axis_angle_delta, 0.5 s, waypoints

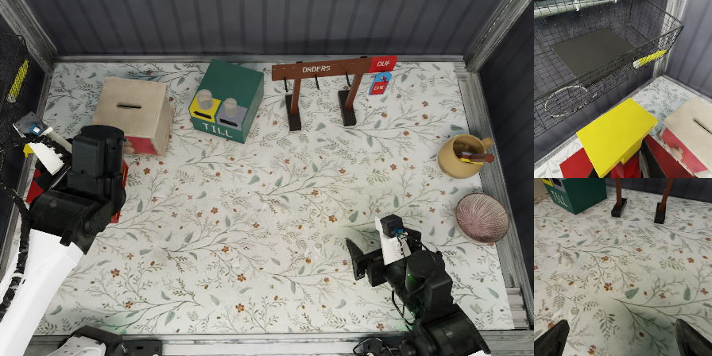R 222 -225 109, 81 30 -51, 34 -94 0, 91. L 325 361 293, 60 72 -36, 75 -65 -5, 21. Camera 1 2 928, 40 -1 -92, -1 -100 1

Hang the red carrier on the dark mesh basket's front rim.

right position: 0.0 0.0 0.0; rotation: -0.23 0.18 -0.96 0.1; gripper: 9.1
left position: -0.4 1.5 2.3; rotation: -0.01 -0.96 0.29 5.0; gripper: 0.0
